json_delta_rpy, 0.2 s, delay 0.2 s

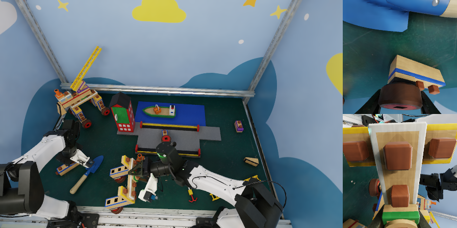R 149 59 177, -10 92 -38, 7 38 92, 31. L 259 388 61, 9 33 -94, -95 33 2, 51. Camera -115 -76 901, 62 -1 -78, 3 -100 3

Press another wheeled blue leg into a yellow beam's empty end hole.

{"right": {"grip": 0.00}, "left": {"position": {"x": -0.1, "y": -0.1, "z": -0.1}, "rotation": {"roll": 0.1, "pitch": -0.1, "yaw": 0.2}, "grip": 0.12}}
